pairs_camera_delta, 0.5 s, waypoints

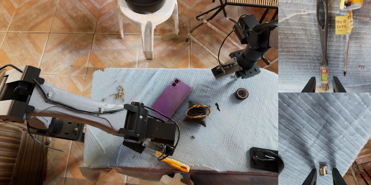R 371 -71 755, 8 38 92, -28 -88 38, 26. L 6 156 673, 7 36 93, -45 85 -29, 28. Camera 718, -8 -36 -93

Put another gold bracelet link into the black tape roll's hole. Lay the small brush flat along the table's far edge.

R: position x=+1 y=+2 z=+1 rotation rx=-0.4 ry=+0.2 rz=-0.5 grip=+1 | L: position x=+3 y=+7 z=+17 rotation rx=+0.0 ry=+0.3 rz=-0.6 grip=+1
